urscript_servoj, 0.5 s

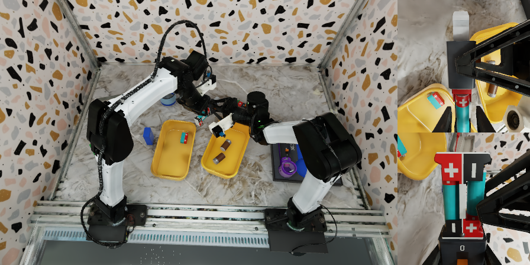R joints 25 102 44 41 -33 -98, 379 -27 142, 49 83 -26, 16 21 97, 44. L joints -35 115 107 -67 13 -2, 342 17 163, 7 -34 -94, -58 -78 24, 28. Camera -136 0 842, 50 3 -87, 3 -100 -2
servoj([0.4374, 1.7864, 0.7646, 0.7110, -0.5763, -1.7119]) # right
rq_move(137) # right
servoj([-0.6193, 2.0148, 1.8707, -1.1696, 0.2346, -0.0369]) # left
rq_move(180) # left

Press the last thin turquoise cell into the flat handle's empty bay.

servoj([0.4380, 1.7872, 0.7621, 0.7261, -0.5802, -1.7089]) # right
rq_move(174) # right
servoj([-0.6091, 2.0037, 1.9171, -1.2621, 0.2361, -0.0094]) # left
